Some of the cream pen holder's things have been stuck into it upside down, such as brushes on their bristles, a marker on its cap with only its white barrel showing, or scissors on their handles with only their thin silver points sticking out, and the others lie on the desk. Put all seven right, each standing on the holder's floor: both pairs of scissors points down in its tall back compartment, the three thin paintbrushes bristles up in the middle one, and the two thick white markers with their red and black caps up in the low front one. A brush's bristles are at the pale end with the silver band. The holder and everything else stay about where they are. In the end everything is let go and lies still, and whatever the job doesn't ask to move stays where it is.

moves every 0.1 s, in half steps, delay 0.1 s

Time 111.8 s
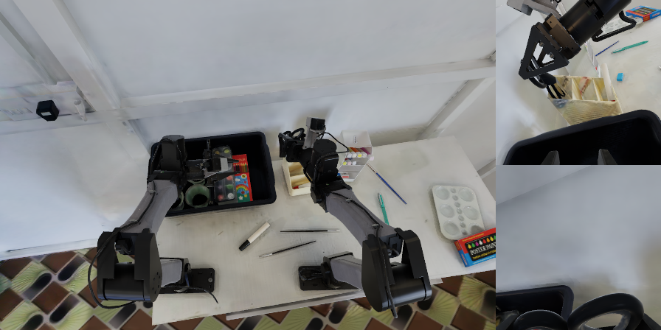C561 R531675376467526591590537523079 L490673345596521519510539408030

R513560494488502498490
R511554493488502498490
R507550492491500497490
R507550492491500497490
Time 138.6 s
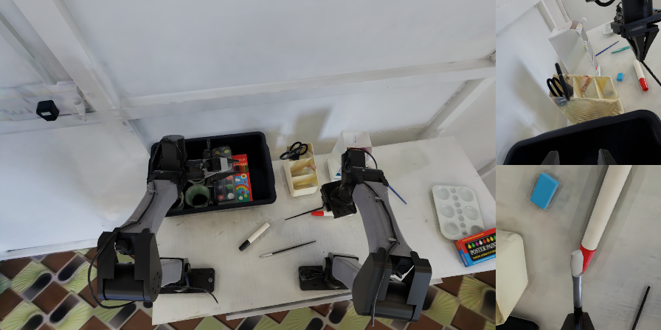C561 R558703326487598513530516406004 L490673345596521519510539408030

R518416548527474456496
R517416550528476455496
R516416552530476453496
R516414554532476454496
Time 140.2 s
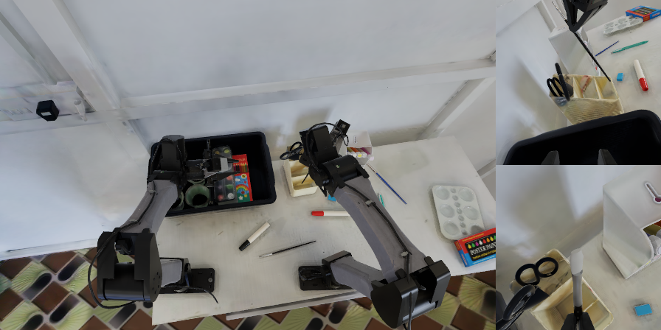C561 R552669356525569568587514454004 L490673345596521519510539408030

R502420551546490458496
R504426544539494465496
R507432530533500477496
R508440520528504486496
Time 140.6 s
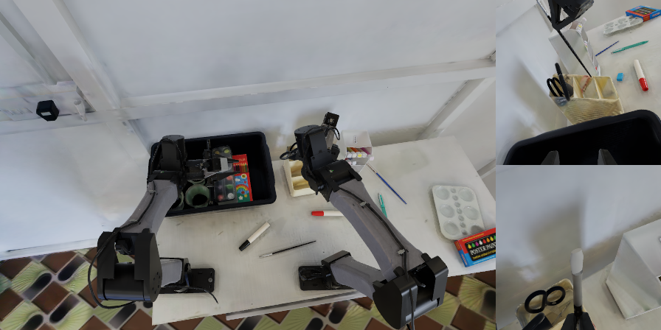C561 R551665363529554579593503464004 L490673345596521519510539408030

R509450511523506493496
R508458507518506496496
R509460505518506498496
R507460504517506499496
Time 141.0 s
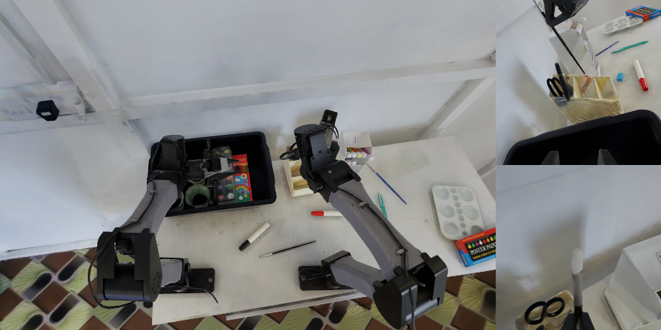C561 R551662364531550581593501464004 L490673345596521519510539408030

R507464504515504501496
R506474502510504501496
R504484501506502500496
R499492502
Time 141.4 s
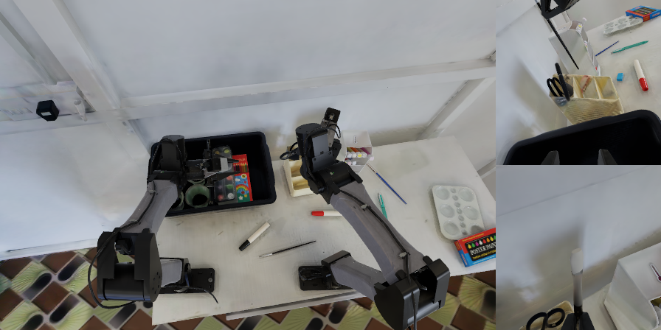C561 R552659365533544583593502462004 L490673345596521519510539408030

R499496502
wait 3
R499512496501500503496
R498524493
R498550493506500502496
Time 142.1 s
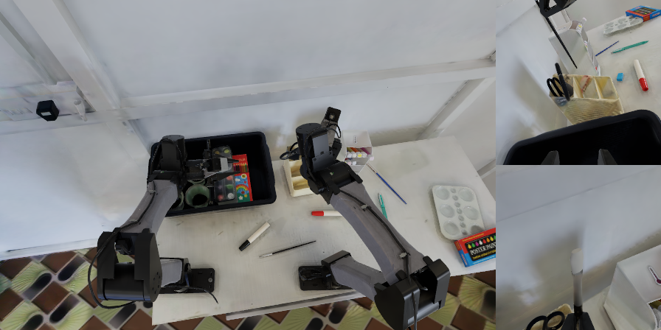C561 R552658365533543584592503462004 L490673345596521519510539408030

R497572495508500503496
R499584497508500503496
R499578504508500503496
R497566508509500503496
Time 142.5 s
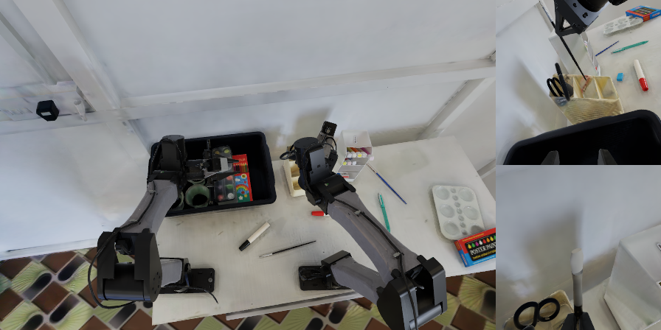C561 R552670363533543584593503462004 L490673345596521519510539408030

R497558508509502503496
R497548508506502502496
R499548510
R499546508497500501496
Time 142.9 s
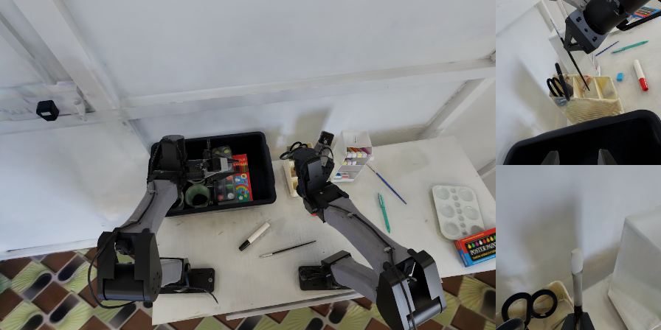C561 R552678363533540586592505462004 L490673345596521519510539408030

R502548507
R503548505494500500496
R501546504492498499496
R501544503492498499496
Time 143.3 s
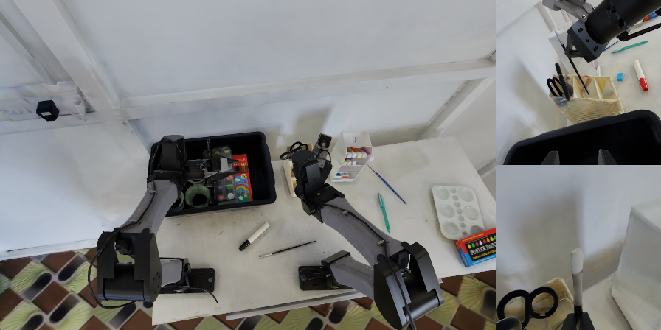C561 R552682364533539586592506462004 L490673345596521519510539408030

R503542503492498499496
R505544504492498499496
R507546504492498499496
R505542504492498499496
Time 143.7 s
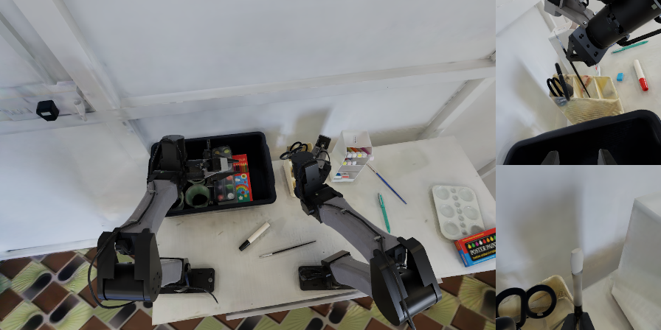C561 R552684365533540586592505462004 L490673345596521519510539408030

R502536501492498499496
R500530500494498500496
R500530500494498500496
R501530498492498499496
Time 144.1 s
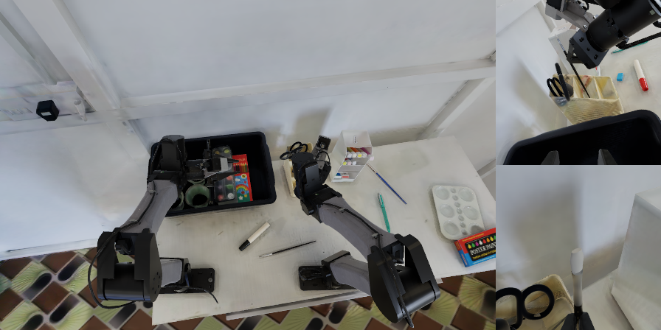C561 R552685365533539586592506462004 L490673345596521519510539408030

R501532498492498499496
R501526498492498499496
R503516499496498501515
R500506500497498501515
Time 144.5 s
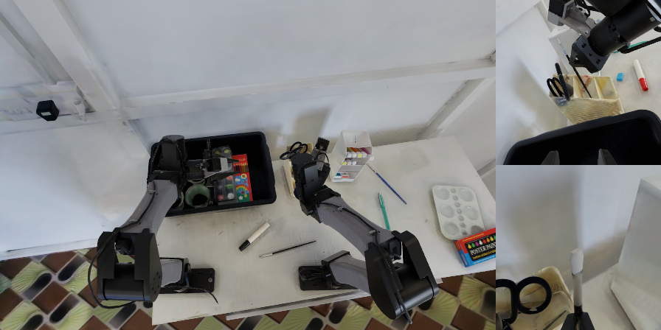C561 R552689365533542585592504462005 L490673345596521519510539408030

R500502500497498501512
hold
hold
hold
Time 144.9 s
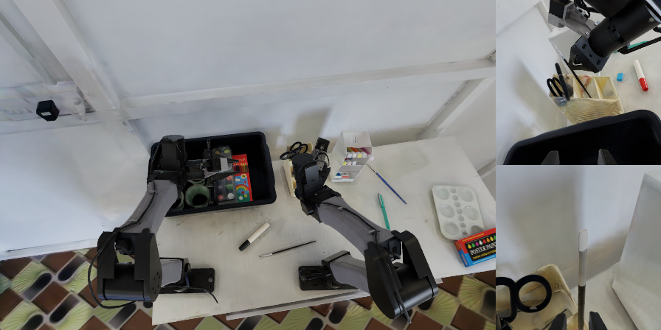C561 R552689365532543585593504463018 L490673345596521519510539408030

hold
hold
hold
hold
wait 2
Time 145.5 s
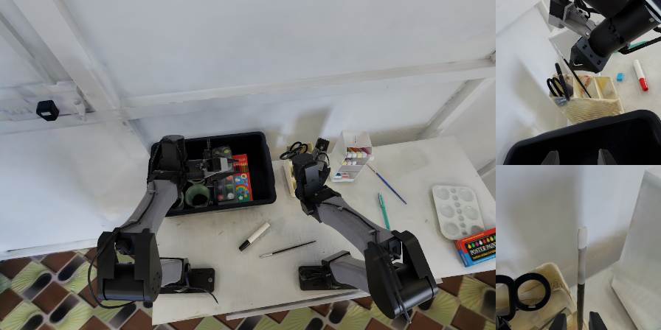C561 R552690365532543584593504463018 L490673345596521519510539408030

R499496502
R499494502
R499494502
R494490492
R491484482
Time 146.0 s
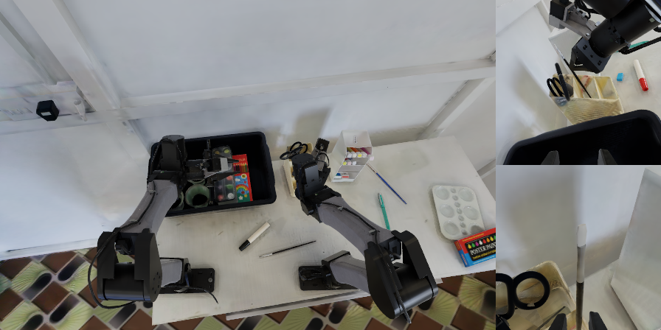C561 R553690364532544584593503463018 L490673345596521519510539408030

R480484464496492494500
R470482450489486488500
R469496447481478481500
R474510451473474474500
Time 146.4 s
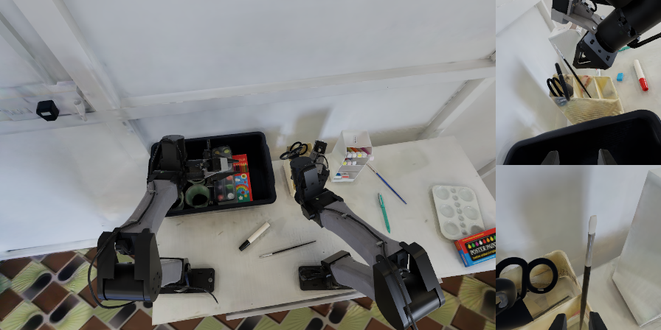C561 R549688360528545585595501469018 L490673345596521519510539408030

R479518457470470471500
R474520458468464470500
R470520456469460473500
R468520458469458473500
